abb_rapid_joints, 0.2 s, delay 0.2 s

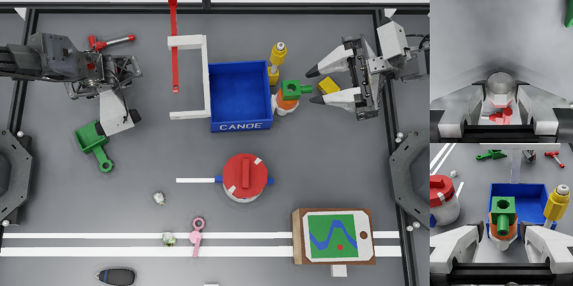R joints -66 -8 63 93 59 -142, 155 -195 142, -7 93 -37, 100 8 1, 45. L joints 31 11 39 31 40 76, 224 228 19, 33 12 -94, -35 94 -1, 32. Camera -158 -16 821, 29 1 -96, 0 -100 -1
T_ROB_R: MoveAbsJ [-66.0,-7.7,63.3,92.9,58.8,-142.2], vmax, fine, tool0;
T_ROB_R: g_MoveTo 44.7;
T_ROB_L: MoveAbsJ [30.5,11.2,39.0,31.4,40.3,75.6], vmax, fine, tool0;
T_ROB_L: g_MoveTo 31.8;

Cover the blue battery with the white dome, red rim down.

T_ROB_R: g_MoveTo 45.8;
T_ROB_L: MoveAbsJ [30.0,5.0,37.4,28.2,46.3,78.1], vmax, fine, tool0;
T_ROB_L: g_MoveTo 0.0;
